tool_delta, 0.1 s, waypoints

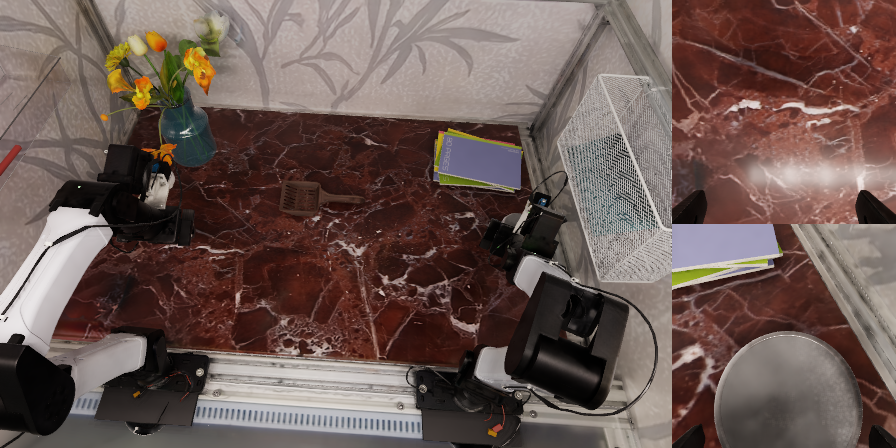R 414 789 459, 30 68 66, 91 0 -41, 95. L -314 698 416, 3 93 37, 100 -1 -6, 89. Camera 860, 2 85 53, 100 -2 0

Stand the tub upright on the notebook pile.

R499501515499499502501 L500500501499500500501
